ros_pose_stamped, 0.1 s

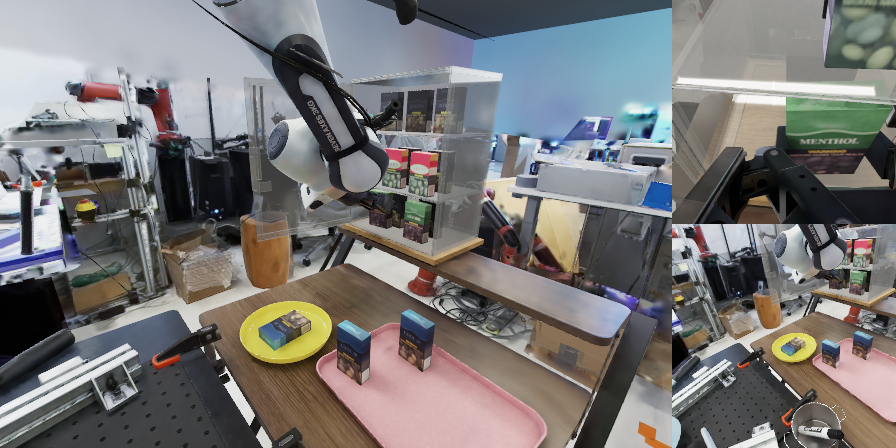R 784 175 211, 85 9 -52, 11 -99 0, 58. Camera 230 -364 427, 58 75 -32, 79 -61 0
pose: {position: {x: 0.7845, y: 0.1749, z: 0.2107}, orientation: {x: -0.870, y: -0.048, z: -0.490, w: 0.027}}
gripper: {position: 0.0575}

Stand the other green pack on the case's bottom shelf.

pose: {position: {x: 0.8014, y: 0.1822, z: 0.2006}, orientation: {x: -0.874, y: -0.055, z: -0.483, w: 0.029}}
